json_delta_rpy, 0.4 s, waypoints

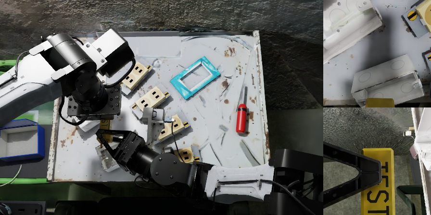R 170 141 779, 50 86 -10, -10 -6 -99, 43. L 219 142 785, -7 -7 -100, 2 -100 6, 22. Camera -1 -8 1504, 31 4 -95, 1 -100 -3

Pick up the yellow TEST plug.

{"right": {"grip": 0.13}, "left": {"position": {"x": -0.1, "y": 0.1, "z": 0.0}, "rotation": {"roll": 0.1, "pitch": 0.1, "yaw": 0.0}, "grip": 0.10}}
